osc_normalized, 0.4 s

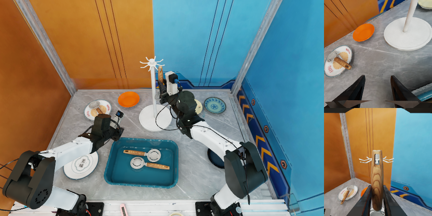R 447 -57 365, 86 48 16, 49 -87 0, 23. L 383 180 102, 73 -20 -65, -45 -86 -24, 55. Camera -124 -54 868, 64 0 -77, -1 -100 0

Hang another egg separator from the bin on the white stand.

[0.002, 0.000, -0.003, 0.000, 0.000, 0.000, 0.62, -0.178, -0.304, 0.049, 0.165, 0.197, -0.359, 0.15]
